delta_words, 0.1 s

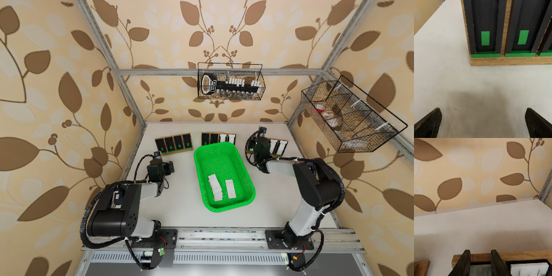R 300 656 548, 19 24 95, 98 2 -21, 24. L -276 749 409, -19 56 80, 98 2 22, 94. Camera 792, -1 77 63, 100 1 0

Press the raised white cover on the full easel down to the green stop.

R left 1 down 7 near 4 tipnear 4 ccw 1 tipright 1 close 1 L tipaway 0
